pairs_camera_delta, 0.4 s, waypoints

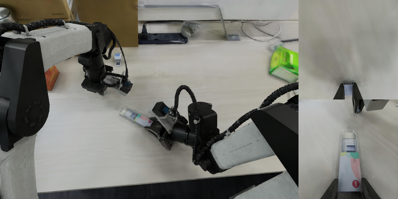R 4 81 569, -80 -15 58, 48 -73 49, 31. L -169 -30 631, -5 52 85, -29 81 -51, 11. Camera 543, 5 -52 -85

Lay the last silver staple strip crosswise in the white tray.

R: position x=+0 y=+0 z=+0 rotation rx=+0.1 ry=-0.2 rz=-0.1 grip=-3 | L: position x=+9 y=-29 z=-37 rotation rx=+4.1 ry=-4.6 rz=-10.2 grip=-5
